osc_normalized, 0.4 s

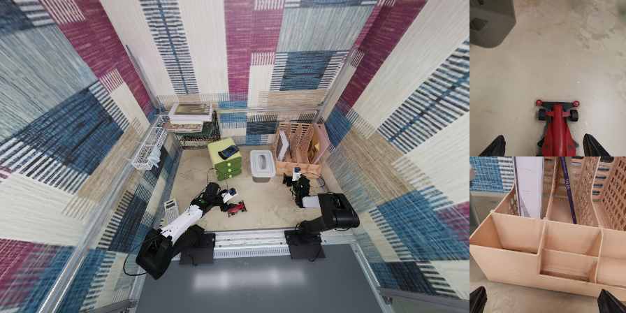R 369 -325 98, 95 -7 -32, -6 -100 4, 91. L 194 92 115, 23 -77 -60, -96 -29 1, 65. Camera -118 75 925, 63 0 -78, -3 -100 -2

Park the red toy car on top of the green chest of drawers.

[0.000, 0.000, 0.000, 0.000, 0.000, 0.000, -1.00, -0.055, -0.012, -0.055, -0.012, -0.013, -0.012, -0.42]
